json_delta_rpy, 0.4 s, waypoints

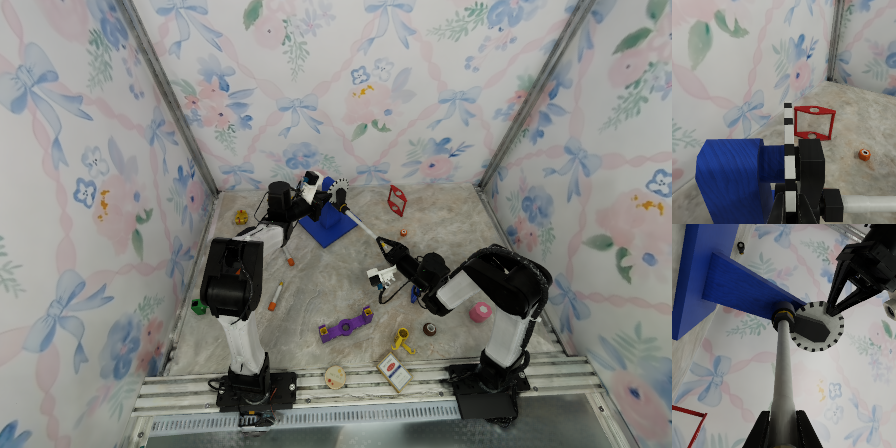R 365 -54 147, 79 61 2, -26 31 91, 15. L 501 107 219, 61 -78 -16, -78 -62 1, 5. Camera -123 113 859, 62 -3 -78, -5 -100 1

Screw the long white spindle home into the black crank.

{"right": {"position": {"x": 2.2, "y": 0.8, "z": 2.9}, "rotation": {"roll": 22.8, "pitch": 17.2, "yaw": 4.7}, "grip": 0.10}, "left": {"position": {"x": 0.4, "y": 0.5, "z": 0.1}, "rotation": {"roll": 0.1, "pitch": 0.0, "yaw": 0.0}, "grip": 0.00}}
